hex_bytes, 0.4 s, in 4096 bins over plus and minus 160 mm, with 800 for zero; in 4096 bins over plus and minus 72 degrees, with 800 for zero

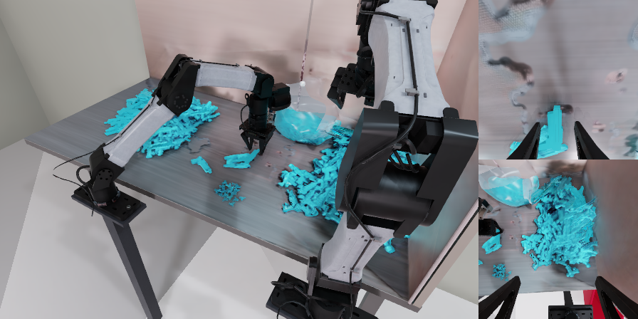R 261 285 535, 26 87 43, 85 1 -52, 95. L 58 575 797, -1 100 0, 86 1 -51, 42. Camera 602, 0 62 79, 100 0 0

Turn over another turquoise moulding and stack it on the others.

8008008008008008000007FA8038038008008008A6
